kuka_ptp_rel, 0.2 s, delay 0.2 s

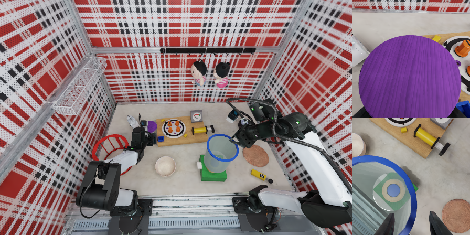R joints 24 67 90 -83 -8 -16, 212 -185 297, 37 33 -87, 67 -74 1, 44. L joints -9 78 29 17 -1 -5, 375 249 100, 84 -12 -53, -10 -99 7, 76. Camera -140 91 837, 66 -2 -75, -2 -100 1

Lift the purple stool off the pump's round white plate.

R: GRIP(43.4)
L: PTP_REL {A1 0.26, A2 1.85, A3 -0.70, A4 2.50, A5 -0.45, A6 0.11}
L: GRIP(63.0)
